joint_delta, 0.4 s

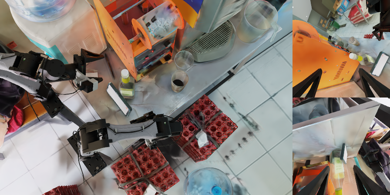R joints -27 104 79 -83 -28 71, 269 -213 122, -4 55 -83, -97 17 16, 60. L joints -53 56 72 -41 -28 43, 247 -18 372, 86 -34 -38, -50 -40 -77, 91. Camera 151 -415 1358, 16 21 -97, 79 -61 0

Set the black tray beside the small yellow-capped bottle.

R491478492497514482499 L500500500500500500501
